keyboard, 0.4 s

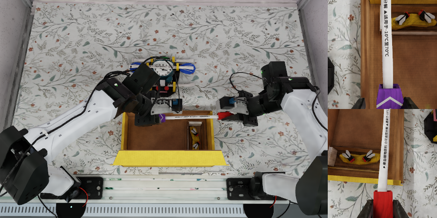R 200 752 227, -66 75 -3, -5 0 100, 26. L -9 758 227, 47 88 -1, -1 -1 -100, 41. Camera 867, 1 95 31, 100 -1 0

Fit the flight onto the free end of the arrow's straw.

R> x7 L> d1 r1 w1
